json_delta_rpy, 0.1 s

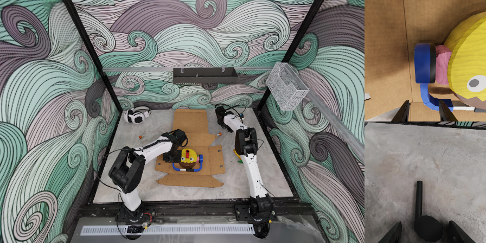R 563 -332 16, 28 -72 -64, -95 -28 -10, 56. L 263 121 63, 5 0 -100, -5 -100 0, 35. Camera -128 62 890, 65 0 -76, -1 -100 -1

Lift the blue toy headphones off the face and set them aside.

{"right": {"grip": 0.64}, "left": {"position": {"x": -0.1, "y": 0.0, "z": -3.3}, "grip": 0.39}}
